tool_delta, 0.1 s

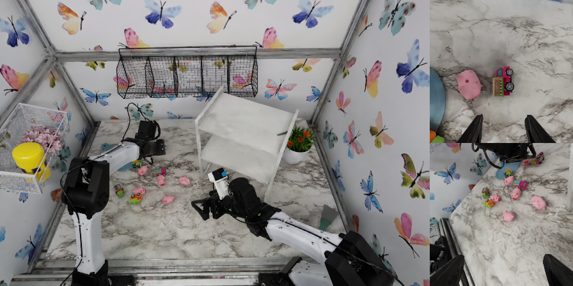R -39 739 360, -79 45 41, 60 49 63, 88. L -259 828 647, 5 80 60, 99 -12 8, 46. Camera 893, 0 77 63, 100 0 0

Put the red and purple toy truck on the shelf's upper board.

L503498519500499499499
